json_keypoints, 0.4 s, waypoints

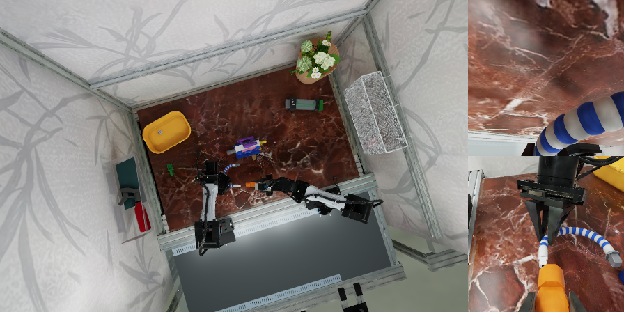R 181 44 138, 23 87 -43, 97 -25 2, 25. L 210 169 60, -24 -41 -88, 75 -66 10, 15. Camera 285 116 1378, 5 -1 -100, -27 -96 0
{"right": {"points": [152.3, -60.8, 189.8, 158.6, 49.5, 137.7, 202.5, 38.1, 138.5]}, "left": {"points": [238.4, 218.1, 165.7, 222.8, 157.6, 61.8, 197.0, 180.4, 58.2]}}

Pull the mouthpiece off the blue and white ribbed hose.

{"right": {"points": [162.0, -72.8, 196.2, 168.5, 22.8, 121.9, 201.9, 15.3, 123.0]}, "left": {"points": [194.5, 210.1, 173.5, 183.7, 163.8, 62.8, 167.1, 174.9, 61.6]}}
